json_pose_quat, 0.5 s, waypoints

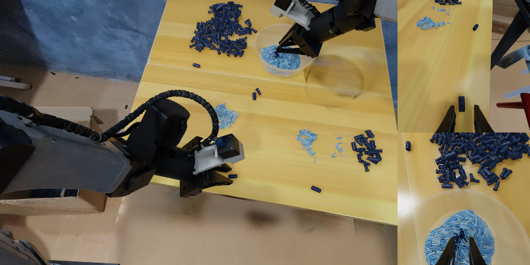R 529 -119 46, 24 58 -78, 92 -39 -1, 19. L 209 16 20, 2 -82 -57, -99 -8 9, 24. Camera 37 58 557, 44 3 -90, 4 -100 -1
{"right": {"position": [0.529, -0.119, 0.046], "rotation": [0.187, -0.787, -0.521, -0.274], "gripper": 0.019}, "left": {"position": [0.209, 0.016, 0.020], "rotation": [0.341, 0.665, -0.586, 0.313], "gripper": 0.024}}

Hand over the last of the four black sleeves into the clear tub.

{"right": {"position": [0.527, -0.118, 0.048], "rotation": [0.192, -0.785, -0.521, -0.274], "gripper": 0.018}, "left": {"position": [0.213, 0.013, 0.012], "rotation": [0.288, 0.675, -0.598, 0.321], "gripper": 0.025}}
